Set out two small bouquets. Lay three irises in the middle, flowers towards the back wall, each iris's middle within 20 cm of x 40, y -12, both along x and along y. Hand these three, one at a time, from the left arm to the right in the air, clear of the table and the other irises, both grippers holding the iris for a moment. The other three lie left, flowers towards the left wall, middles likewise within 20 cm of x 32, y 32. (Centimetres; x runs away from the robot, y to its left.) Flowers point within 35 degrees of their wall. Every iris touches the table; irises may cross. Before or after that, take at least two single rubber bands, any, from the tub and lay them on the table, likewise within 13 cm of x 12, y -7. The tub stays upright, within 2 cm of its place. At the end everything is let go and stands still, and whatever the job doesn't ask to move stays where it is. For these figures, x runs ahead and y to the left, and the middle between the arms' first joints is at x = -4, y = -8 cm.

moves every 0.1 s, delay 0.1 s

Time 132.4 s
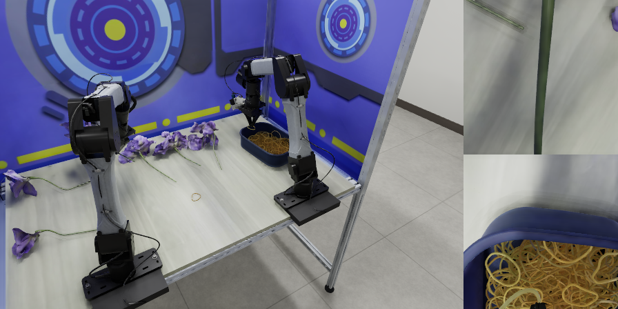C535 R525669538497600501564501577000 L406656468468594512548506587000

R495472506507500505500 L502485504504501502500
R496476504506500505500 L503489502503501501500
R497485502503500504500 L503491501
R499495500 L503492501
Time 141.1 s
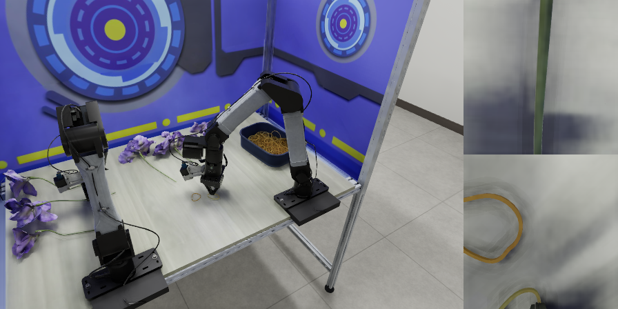C535 R487692456489599498515504599003 L385688444469593479443499582000

R511510502503502496513 L502516491496499498500
R512510504503502496500 L502517491496499498500
R511498504503502496500 L502515490496499497527
R512487504503502496500 L502514489496499497527
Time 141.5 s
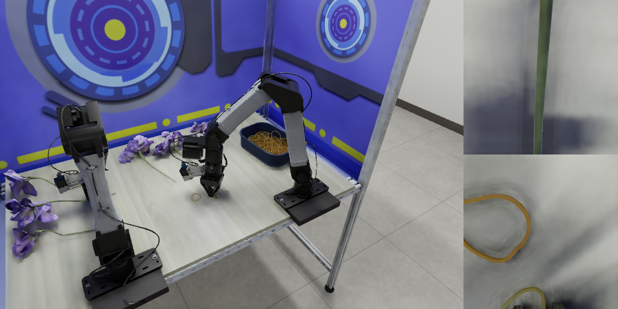C535 R487691456489599497515505599019 L385689444469593479443499582005

R507472506504503499540 L502513489496499497517
R496458508505505504540 L502513489496499497500
R490453509506506508521 L503513489496498497500
R488445514507510510500 L504501490496499497500
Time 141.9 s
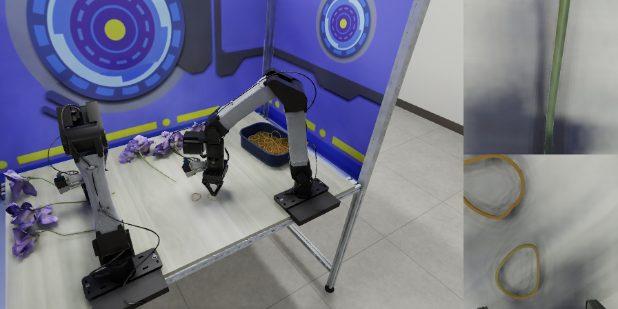C535 R491684456494600497516503599058 L385689444469593479443499582026

R489439518509515510500 L506489491496499497500
R485432523510519513500 L505469495497501499533
R482429527512522516500 L503450505501503502533
R483430530512524516500 L498435510504508505516
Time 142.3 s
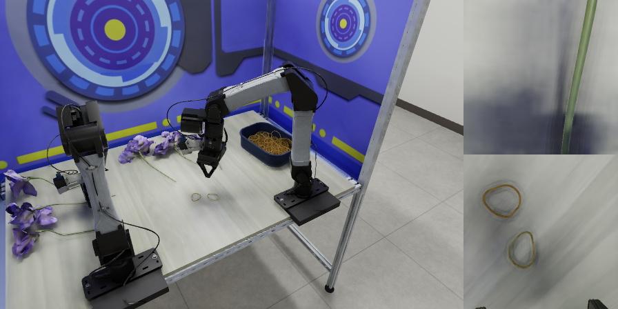C535 R486664458485599504526501596060 L387685440472592472443508582051

R485431532512526515500 L496431510504514507500
R486431533512527515500 L495433506502520509500
R486430533512527516500 L494436503500524510500
R487434533512527515500 L494436501498527511500
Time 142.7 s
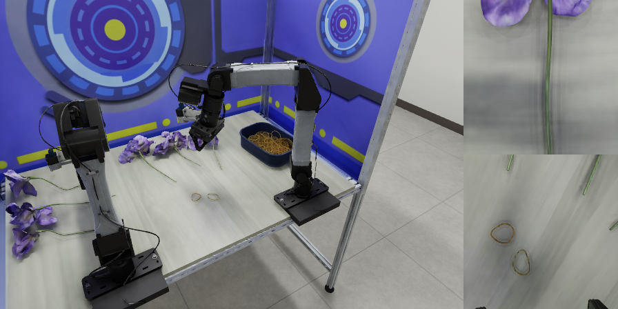C535 R481641465473595516546498589060 L386665441464591478452502588059

R488440533511527513500 L493435500497528511500
R489455530510524509500 L493437500496528511500
R490465527509521507500 L494439500496527510500
R494482521507515504500 L496455500496521508500
